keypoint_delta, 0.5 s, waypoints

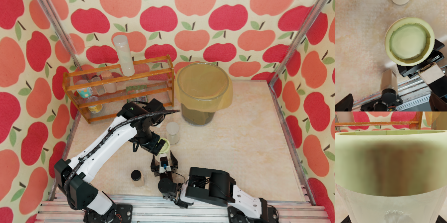R -42 863 344, -17 3 98, 98 0 17, 77. L -96 714 322, 3 100 3, 86 -1 -51, 95. Camera 919, -2 82 57, 100 2 0

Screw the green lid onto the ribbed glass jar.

R497485501519484503485498496 L454500448509499499501502504
